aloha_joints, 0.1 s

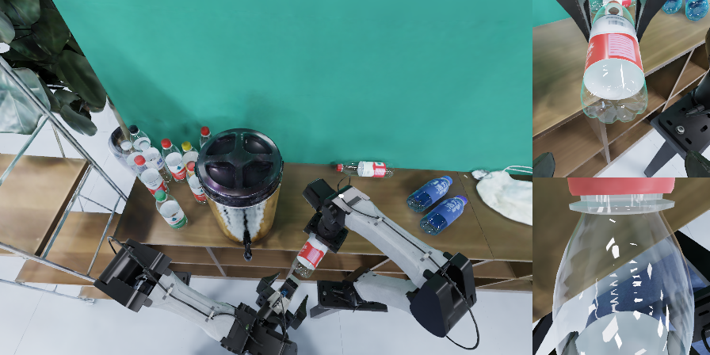R joints 37 69 52 -74 -2 72, 136 -200 401, -3 2 -100, -57 -82 0, 62. L joints -111 106 63 -16 -62 -57, -5 -109 407, 73 -55 -41, -59 -81 2, 92. Camera -130 -30 1155, 54 1 -84, 5 -100 2
[-1.946, 1.856, 1.093, -0.274, -1.076, -1.000, 1.00, 0.648, 1.201, 0.910, -1.288, -0.032, 1.249, 0.67]

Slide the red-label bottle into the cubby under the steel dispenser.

[-1.938, 1.867, 1.094, -0.273, -1.111, -0.980, 1.00, 0.654, 1.208, 0.877, -1.274, -0.039, 1.266, 0.64]
